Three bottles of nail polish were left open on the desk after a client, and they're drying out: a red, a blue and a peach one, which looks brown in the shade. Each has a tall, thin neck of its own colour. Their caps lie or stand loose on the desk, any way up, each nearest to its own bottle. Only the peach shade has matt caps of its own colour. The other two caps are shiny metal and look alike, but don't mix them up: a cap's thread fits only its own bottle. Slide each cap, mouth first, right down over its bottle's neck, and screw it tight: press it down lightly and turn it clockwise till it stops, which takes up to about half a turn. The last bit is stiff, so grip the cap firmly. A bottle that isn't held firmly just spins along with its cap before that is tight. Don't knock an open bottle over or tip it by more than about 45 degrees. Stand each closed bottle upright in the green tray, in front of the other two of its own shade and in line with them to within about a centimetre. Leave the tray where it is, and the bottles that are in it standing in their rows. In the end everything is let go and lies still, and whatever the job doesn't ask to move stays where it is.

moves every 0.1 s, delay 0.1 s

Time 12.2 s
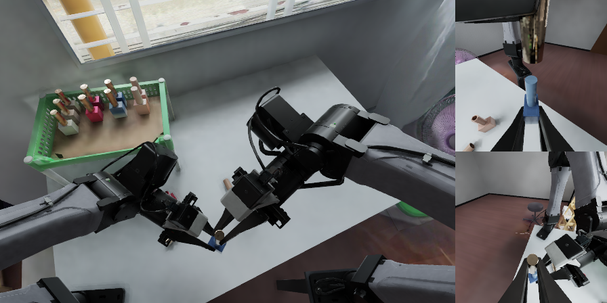C561 R498590266429533438434501575014 L497617268584530454452499412020

R498520505
R498520506499501500490
R498520505
R497519505
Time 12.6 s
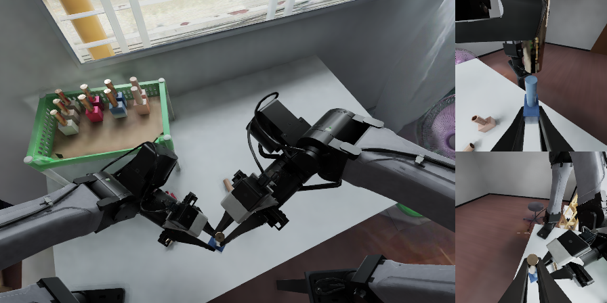C561 R498592266429532437434502575014 L497617268584530454452499412020

R497517505
R497515506
R498515506 L500498499
R498515506 L500498499
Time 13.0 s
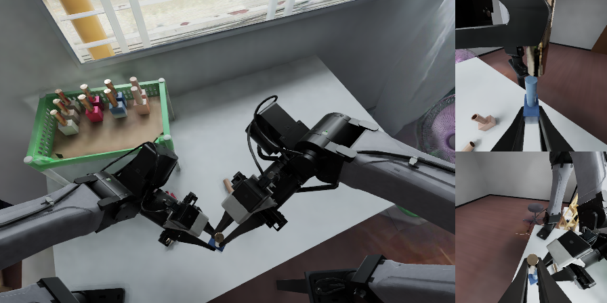C561 R497593266429531437434500575014 L497618269584531455453499412020

R498515505500501497490 L500498499
R499514505500501497490 L500498499
R499514505500501497490 L500498499
R500511503500501497490 L500498499
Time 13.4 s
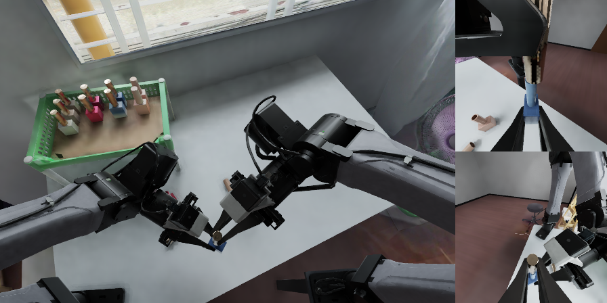C561 R497594266428530437434500575014 L497618269584531455453499412020

R500510502501501497490 L500497500
R500509502501501497490 L500497500
R501509502500501496490 L500497500
R501509502501501496490 L501496500
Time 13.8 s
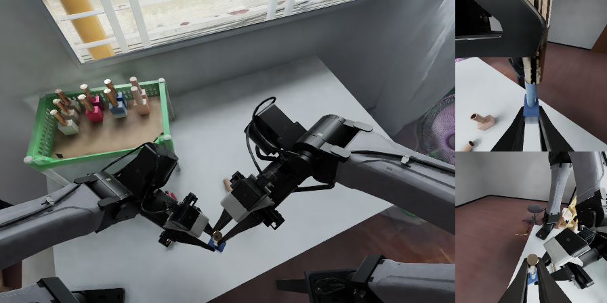C561 R497594266428530437434499575014 L496618268584531455453499412020

R503507503501501496490 L501496500
R504505504501501496490 L501497500
R505505504501501496490 L501497500
R505504504501500496490 L501497500
R504503502
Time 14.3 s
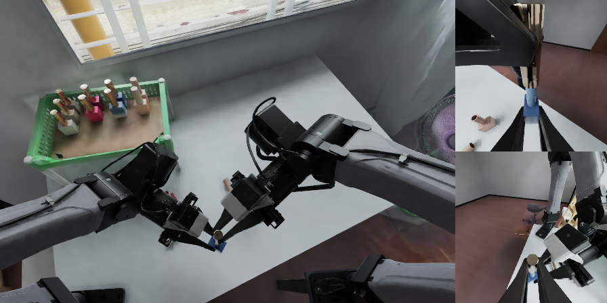C561 R497595267428531437434500575014 L497617269584529454452500412020

R504500502 L498503499
R502497500 L497504499498499503490
R501496499 L497504498499499503490
R501496499 L498504498499499503490
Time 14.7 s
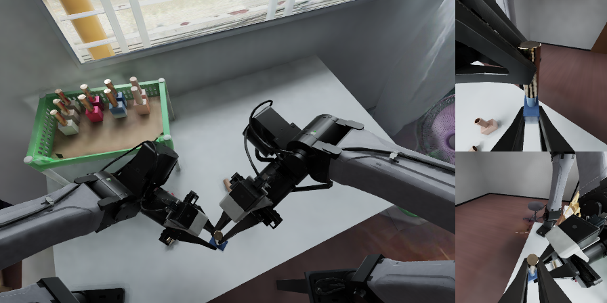C561 R497597267429532437434501575014 L497616269584528454452501412021

R501496499 L498504498
R501496500 L498504499
R501496500 L498504499
R501495500 L498503499
R501495500 L498503499
R501495500 L498502499
R501495499
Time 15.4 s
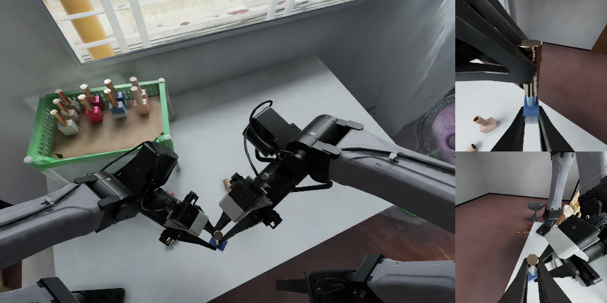C561 R497598267429533437434501575014 L497617269584530455453500412021

R501495499
R501495499
R501497500
R500498500
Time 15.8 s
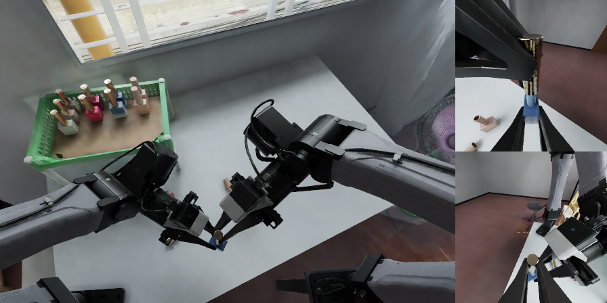C561 R497597267429533438434500575014 L497617269584530455453500412020

R500498499
R500498499
hold
hold
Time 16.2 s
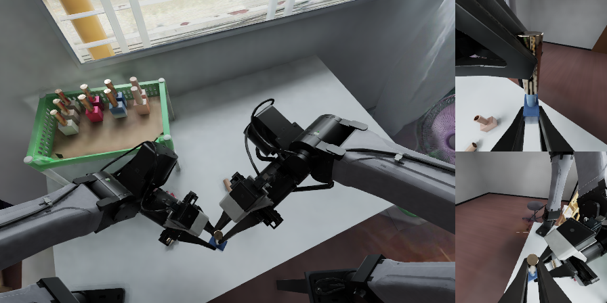C561 R497596267429532438434500575014 L497617269584530455453500412020

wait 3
R500509500
R500517500 L501500500
R500525500 L500500500
R500533500 L501500500
R499535500500500500490
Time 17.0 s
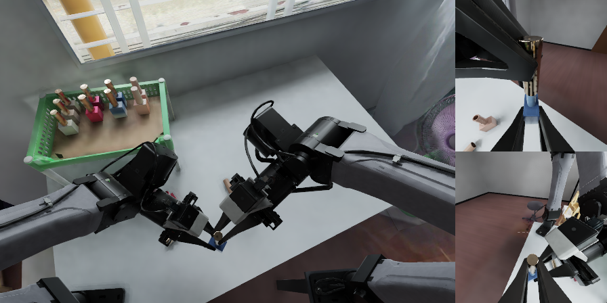C561 R497599267429533438434499575014 L497617269584530455453500412020

R499535500
R499529500
R499521500
R499513500498507500490 L500496500499494499490
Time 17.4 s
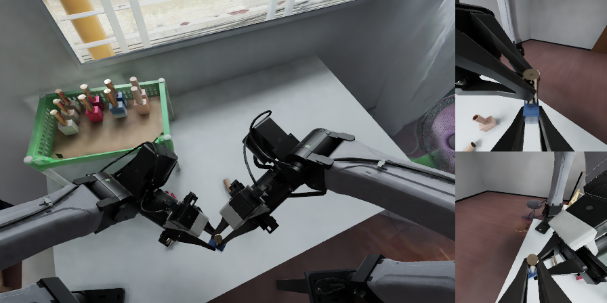C561 R497604267429533438434498575014 L497617269584530455453500412020

R499509500498514500490 L501493500499487498490
R500505501499520501490 L501489501499481497490
R500501504497523499490 L503484504499479496490
R499502508495525499490 L504485506498478496490
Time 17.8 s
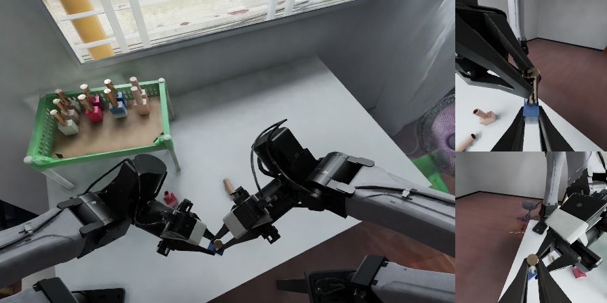C561 R497603265420531449445493583014 L496617267590532469467502406021

R499506509494526498490 L504486505496478496490
R499507509494527498490 L504487506496477496490
R499505510494527499490 L503487508497475496490
R499505511495527499490 L503488510497474496490
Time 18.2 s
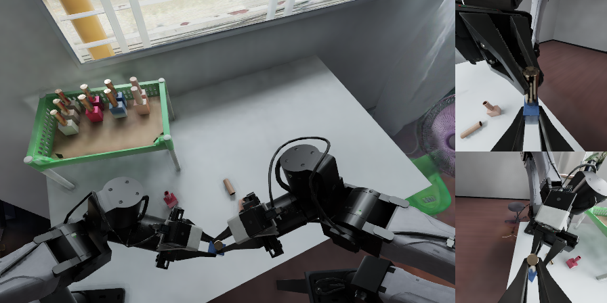C561 R497602264411530464462496592014 L496616266594530485484501401020

R499506512496528500490 L503488512497472496490
R500507513497529500490 L503488514498471496490
R500506516497530500490 L503487517499469495490
R499505519498531501490 L502487520499467495490
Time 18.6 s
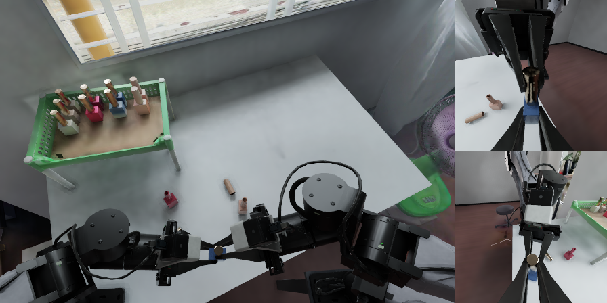C561 R497601262406529482481500598014 L497615263596529502502499400020

R499503521499532502490 L501488523499466496490
R499501522501532502490 L501486524500465495490
R499500523501533503490 L500486524500465495490
R499499522502532503490 L499486523501465495490
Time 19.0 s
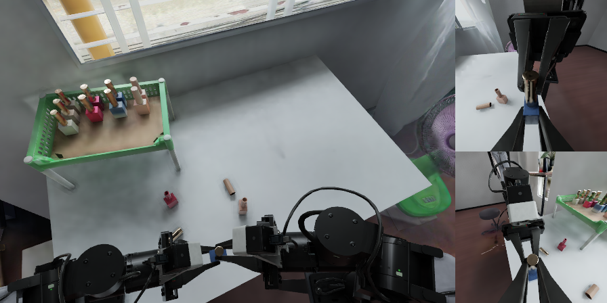C561 R497602263405531504505503600014 L497614263593529523524499403020

R499496520502532504490 L499485522501465495490
R500493519503532505490 L499483521501465494490
R500492521503533505490 L499480522501464493490
R500490522504533506490 L499477523502463493490
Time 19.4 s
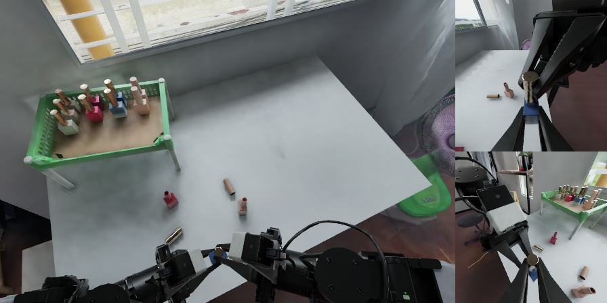C561 R496603263409532525528503596014 L497615263585530543545500411020

R500487521504532506490 L499474522502464492490
R500485518505531506490 L499473520503464491490
R500485515505530506490 L499474517503465491490
R500485512505529506490 L499475513503466491490
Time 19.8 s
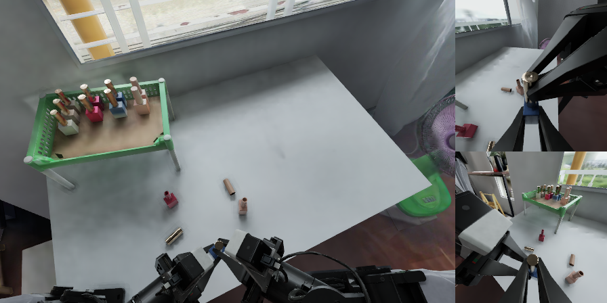C561 R496603267421532553556502583014 L497615266568530567570504428020

R501486510504528505490 L499475511503467491490
R500500500500500500490 L500500500500500500490
R500500500500500500490 L500500500500500500490
R499501498500497500490 L502498498
